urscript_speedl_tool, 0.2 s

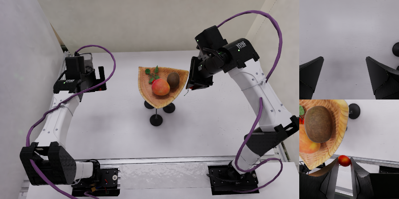R 146 584 396, -26 90 36, 95 30 -7, 23. L -270 678 469, -2 70 71, 100 -4 6, 87. Camera 888, -2 87 50, 100 2 0

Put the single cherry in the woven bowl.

speedl(in_tool([-0.043, -0.117, -0.014, 0.15, 0.02, 0.04]), a=5) # right
rq_move(255) # right
speedl(in_tool([0.000, 0.000, 0.000, 0.00, 0.00, 0.00]), a=5) # left
rq_move(1) # left
